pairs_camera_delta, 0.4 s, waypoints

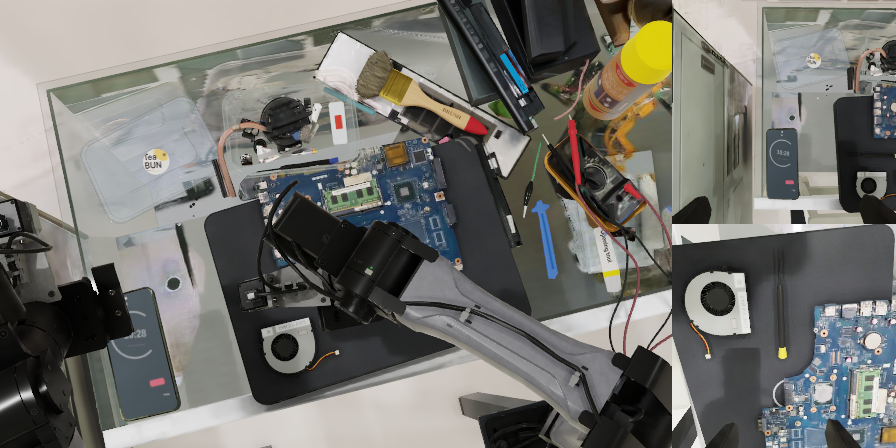R -5 68 993, -19 13 97, -19 -98 9, 55. L -264 65 826, -10 -29 95, 97 -25 3, 92. Camera 1139, 0 -17 -99

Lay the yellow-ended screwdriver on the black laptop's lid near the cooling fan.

done
